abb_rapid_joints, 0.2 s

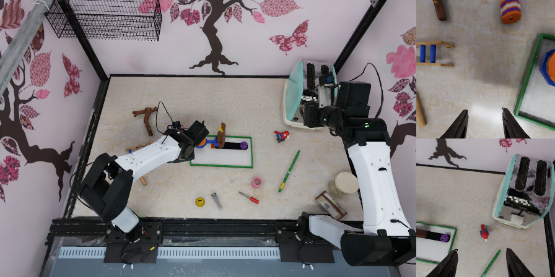R joints 1 69 78 -53 -6 -5, 328 -286 307, 73 10 -68, 14 -99 1, 56. L joints -39 94 62 -50 -24 -48, 280 160 81, 36 24 -90, 23 -96 -16, 40. Camera -120 42 918, 49 0 -87, 0 -100 0
T_ROB_R: MoveAbsJ [0.6,68.5,78.0,-53.1,-5.9,-5.5], vmax, fine, tool0;
T_ROB_R: g_MoveTo 56.2;
T_ROB_L: MoveAbsJ [-39.2,94.2,61.9,-50.1,-23.7,-48.4], vmax, fine, tool0;
T_ROB_L: g_MoveTo 40.0;

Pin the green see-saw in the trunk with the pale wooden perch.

T_ROB_R: MoveAbsJ [0.4,70.1,82.0,-52.5,-0.9,0.8], vmax, fine, tool0;
T_ROB_R: g_MoveTo 56.9;
T_ROB_L: MoveAbsJ [-41.1,86.5,53.2,-48.7,-30.9,-56.0], vmax, fine, tool0;
T_ROB_L: g_MoveTo 40.2;
